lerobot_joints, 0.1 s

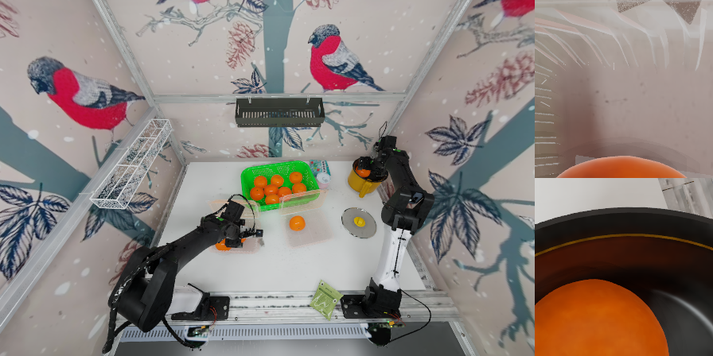R joints -15 139 134 -52 1 1, 580 -470 114, 51 -15 -85, -29 -96 0, 86. L joints -24 82 43 -33 1 70, 259 183 38, 26 -14 -96, -96 6 -27, 67. Camera -50 58 804, 64 0 -77, -1 -100 -1
{"right_j1.pos": -15.2, "right_j2.pos": 138.8, "right_j3.pos": 133.6, "right_j4.pos": -51.5, "right_j5.pos": 1.1, "right_j6.pos": 1.1, "right_grip.pos": 93, "left_j1.pos": -23.9, "left_j2.pos": 82.1, "left_j3.pos": 42.6, "left_j4.pos": -32.6, "left_j5.pos": 0.8, "left_j6.pos": 70.1, "left_grip.pos": 72}

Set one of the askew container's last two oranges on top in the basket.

{"right_j1.pos": -13.9, "right_j2.pos": 122.5, "right_j3.pos": 117.0, "right_j4.pos": -50.7, "right_j5.pos": 0.6, "right_j6.pos": 2.5, "right_grip.pos": 94, "left_j1.pos": -24.0, "left_j2.pos": 80.5, "left_j3.pos": 46.2, "left_j4.pos": -37.9, "left_j5.pos": -0.3, "left_j6.pos": 70.3, "left_grip.pos": 65}
